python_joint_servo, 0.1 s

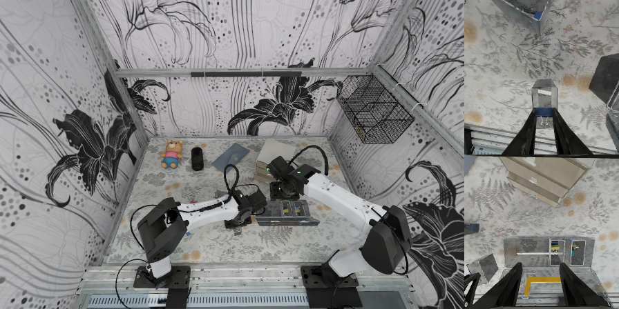R joints 35 87 70 -59 10 36, 273 -147 151, 31 0 -95, -2 -100 0, 56. L joints -59 101 71 -55 -9 -72, 192 37 74, 20 5 -98, 21 -98 -1, 24. Camera -123 51 882, 64 0 -76, -1 -100 0
right.servo_j([0.613, 1.518, 1.227, -1.034, 0.175, 0.620])
right.gripper.move(0.056)
left.servo_j([-1.035, 1.770, 1.235, -0.961, -0.165, -1.251])
left.gripper.move(0.024)

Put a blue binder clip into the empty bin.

left.servo_j([-1.034, 1.761, 1.258, -0.973, -0.211, -1.284])
left.gripper.move(0.018)
